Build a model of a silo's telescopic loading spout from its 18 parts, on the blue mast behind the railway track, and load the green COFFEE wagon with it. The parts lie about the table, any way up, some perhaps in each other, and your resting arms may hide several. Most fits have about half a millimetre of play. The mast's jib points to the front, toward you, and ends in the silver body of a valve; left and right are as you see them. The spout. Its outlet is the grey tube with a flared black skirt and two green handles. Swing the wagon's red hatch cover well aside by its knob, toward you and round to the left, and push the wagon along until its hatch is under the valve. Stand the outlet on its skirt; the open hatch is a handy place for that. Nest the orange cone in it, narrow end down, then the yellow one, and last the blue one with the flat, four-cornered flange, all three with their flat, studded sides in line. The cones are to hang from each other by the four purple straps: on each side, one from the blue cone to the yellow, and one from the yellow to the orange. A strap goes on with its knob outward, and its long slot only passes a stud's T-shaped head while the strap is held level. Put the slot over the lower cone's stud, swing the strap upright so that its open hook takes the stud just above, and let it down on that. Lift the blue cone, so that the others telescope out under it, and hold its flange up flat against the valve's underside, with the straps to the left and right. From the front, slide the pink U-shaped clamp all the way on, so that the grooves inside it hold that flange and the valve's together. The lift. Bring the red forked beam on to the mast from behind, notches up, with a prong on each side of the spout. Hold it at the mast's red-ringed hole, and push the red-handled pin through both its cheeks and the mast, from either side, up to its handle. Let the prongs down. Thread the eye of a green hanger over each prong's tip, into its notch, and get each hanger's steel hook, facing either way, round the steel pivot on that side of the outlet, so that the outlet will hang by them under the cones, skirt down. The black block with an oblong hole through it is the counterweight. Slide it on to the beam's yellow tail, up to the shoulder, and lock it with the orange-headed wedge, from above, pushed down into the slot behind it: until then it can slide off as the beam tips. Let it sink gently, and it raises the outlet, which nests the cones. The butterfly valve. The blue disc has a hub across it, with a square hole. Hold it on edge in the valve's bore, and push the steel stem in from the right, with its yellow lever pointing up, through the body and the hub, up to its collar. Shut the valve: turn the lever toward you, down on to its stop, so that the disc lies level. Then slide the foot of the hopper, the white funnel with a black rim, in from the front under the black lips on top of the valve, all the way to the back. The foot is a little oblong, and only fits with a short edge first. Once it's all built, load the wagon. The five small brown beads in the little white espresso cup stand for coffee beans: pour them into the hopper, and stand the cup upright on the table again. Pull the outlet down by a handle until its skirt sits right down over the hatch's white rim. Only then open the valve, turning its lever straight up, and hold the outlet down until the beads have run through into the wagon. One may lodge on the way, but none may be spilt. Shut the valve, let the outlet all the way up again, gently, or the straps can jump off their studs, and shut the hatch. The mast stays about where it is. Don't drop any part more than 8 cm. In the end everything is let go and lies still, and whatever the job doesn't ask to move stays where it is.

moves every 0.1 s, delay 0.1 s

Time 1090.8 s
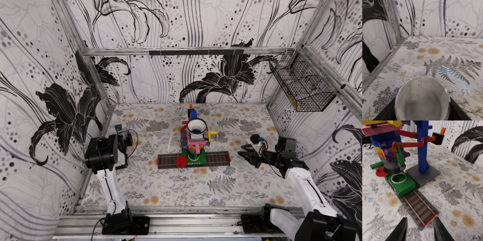C551 R568678357427542553559500581036 L410710407479530593598504520058

L501497499503503501490
L501496499503503501490
L502496499503503501490
L502497499503503501490
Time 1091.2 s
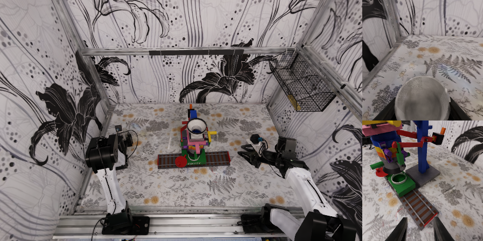C551 R568678357427542553559500581036 L410711407480529593598504520058

L502498499502502501490
L501500499
hold
hold
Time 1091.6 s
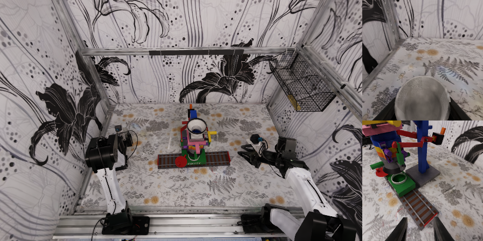C551 R568678357427542553559500581036 L410710407481527594598503519058

hold
L500502499
L500502499
hold
